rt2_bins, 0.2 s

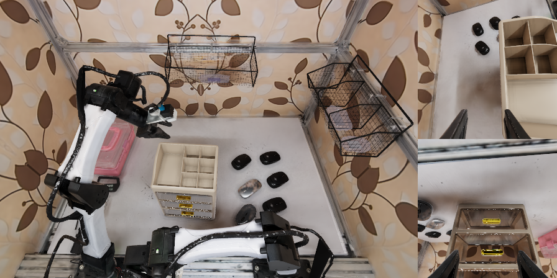R 72 32 155, 53 -4 -85, 8 100 1, 68. L 353 91 334, 14 -66 -74, -97 6 -23, 42. Camera -129 -58 883, 63 1 -78, 1 -100 -1

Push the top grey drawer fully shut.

0 128 128 128 128 128 128 70 128 128 128 128 128 128 139
